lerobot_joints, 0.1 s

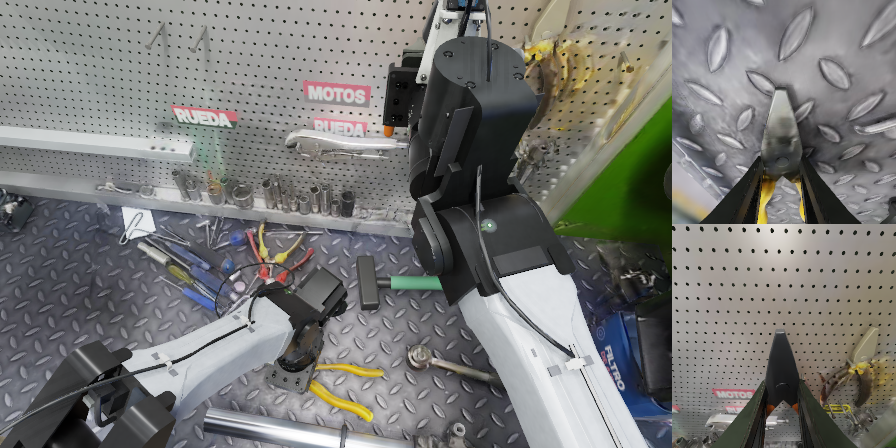R joints 23 103 109 -7 20 -1, 527 -74 472, 100 4 -1, 4 -100 1, 30. L joints -30 110 68 -50 3 -111, 276 63 12, -6 -2 -100, 99 -16 -6, 37. Camera 131 -21 724, 54 7 -84, 13 -99 0
{"right_j1.pos": 22.7, "right_j2.pos": 102.8, "right_j3.pos": 109.4, "right_j4.pos": -7.4, "right_j5.pos": 20.5, "right_j6.pos": -0.6, "right_grip.pos": 33, "left_j1.pos": -29.9, "left_j2.pos": 110.5, "left_j3.pos": 67.7, "left_j4.pos": -49.7, "left_j5.pos": 2.5, "left_j6.pos": -110.7, "left_grip.pos": 41}

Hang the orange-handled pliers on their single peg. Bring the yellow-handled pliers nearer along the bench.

{"right_j1.pos": 22.8, "right_j2.pos": 103.0, "right_j3.pos": 109.3, "right_j4.pos": -7.7, "right_j5.pos": 20.5, "right_j6.pos": -0.5, "right_grip.pos": 0, "left_j1.pos": -30.9, "left_j2.pos": 109.4, "left_j3.pos": 66.6, "left_j4.pos": -48.5, "left_j5.pos": 0.0, "left_j6.pos": -112.8, "left_grip.pos": 0}
